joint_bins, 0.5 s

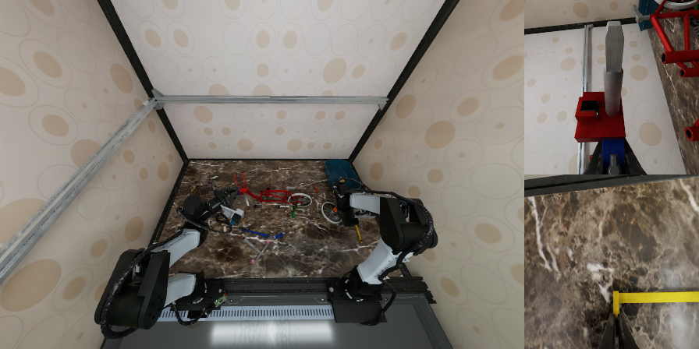R joints -2 104 53 -37 33 91, 287 -406 17, 0 -54 -84, -100 6 -4, 4. L joints -5 75 22 55 45 95, 330 158 236, 65 -76 3, 10 5 -99, 13. Camera -55 63 793, 65 -1 -76, -1 -100 1

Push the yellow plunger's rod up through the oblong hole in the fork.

128 115 139 103 128 129 0 128 128 128 128 128 128 0
